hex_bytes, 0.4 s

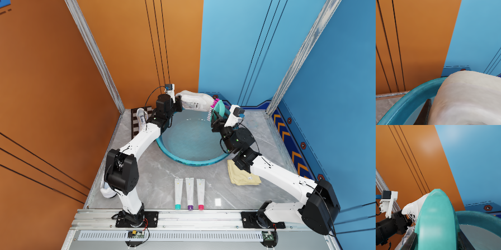R 134 504 494, -28 -18 94, 86 39 33, 44. L -58 559 658, 30 18 94, 95 -17 -27, 15. Camera 882, 0 77 64, 100 0 0

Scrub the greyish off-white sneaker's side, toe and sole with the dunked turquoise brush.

A2F74787380886B836A468068067FC7EE7F5806FFF
